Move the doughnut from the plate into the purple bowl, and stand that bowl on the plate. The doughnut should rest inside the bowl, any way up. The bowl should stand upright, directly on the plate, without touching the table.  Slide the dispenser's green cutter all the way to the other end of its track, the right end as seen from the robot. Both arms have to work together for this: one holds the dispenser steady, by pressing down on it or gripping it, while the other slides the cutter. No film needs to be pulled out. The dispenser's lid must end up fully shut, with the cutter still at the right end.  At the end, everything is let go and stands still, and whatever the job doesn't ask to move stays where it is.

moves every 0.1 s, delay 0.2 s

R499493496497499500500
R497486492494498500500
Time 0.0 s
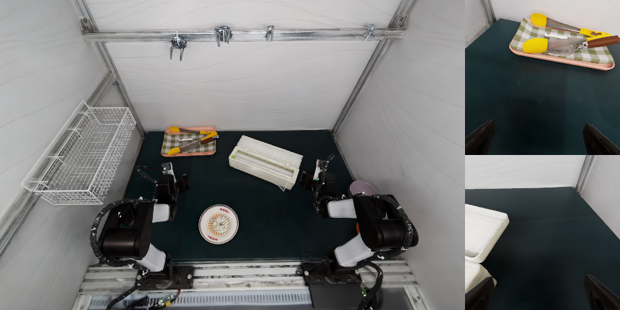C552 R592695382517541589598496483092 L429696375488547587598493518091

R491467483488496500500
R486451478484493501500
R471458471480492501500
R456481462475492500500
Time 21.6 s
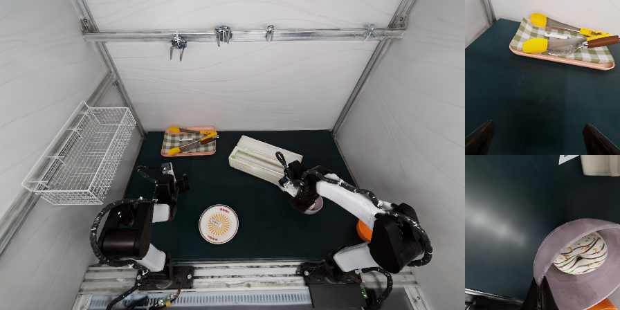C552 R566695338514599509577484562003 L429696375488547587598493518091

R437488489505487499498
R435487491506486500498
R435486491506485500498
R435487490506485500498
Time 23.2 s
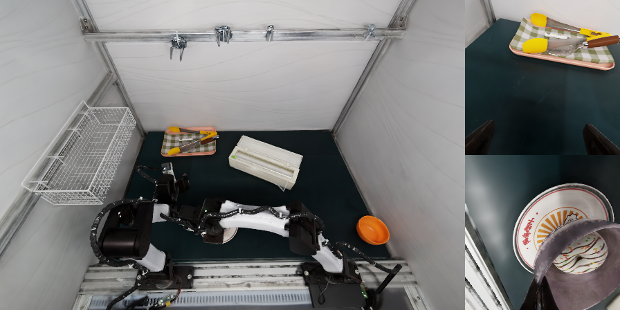C552 R480696313500599517511483598003 L429696375488547587598493518091

R501486504504498500498
R499486504504498501498
R498486504504498501498
R497488504504499501498
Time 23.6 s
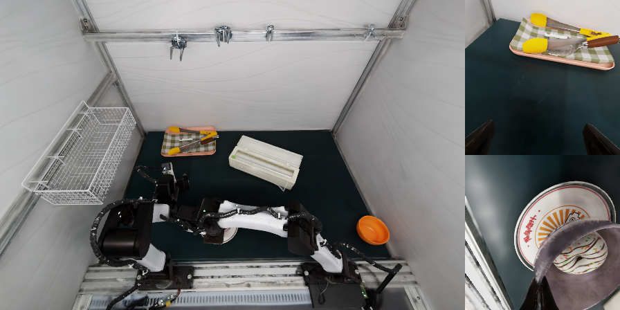C552 R480696312503599516508483598003 L429696375488547587598493518091

R498491503503499501498
R500496501
hold
hold
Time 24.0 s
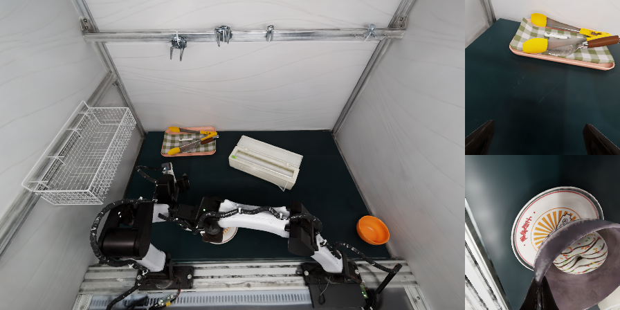C552 R479693313501598519507480598003 L429696375488547587598493518091

hold
hold
R500509500
R499520500
R499525501
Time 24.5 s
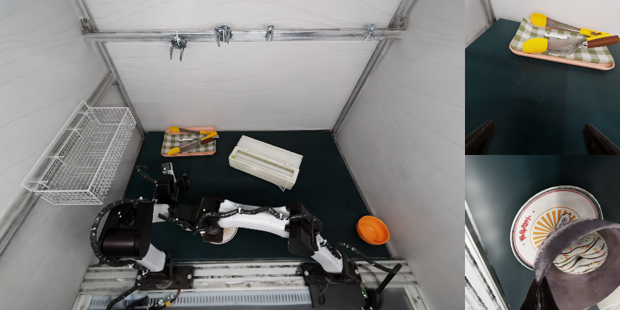C552 R480693314502598520507480598003 L429696375488547587598493518091

R496524501
R494519502
R493516502501500503498
R495512502
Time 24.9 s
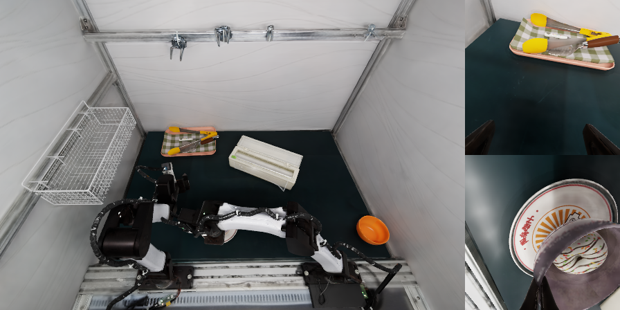C552 R481699313504598519506480598003 L429696375488547587598493518091

R496508501
R498507501500501501528
R498507501499501501528
R499507500499501501520
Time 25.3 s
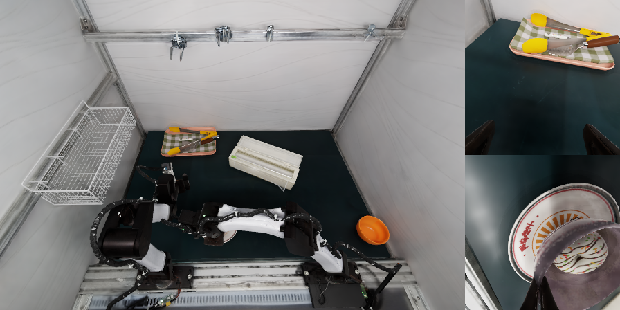C552 R480701313503598521506479598003 L429696375488547587598493518091

R500508499
R501507499
R500504499
R500503499
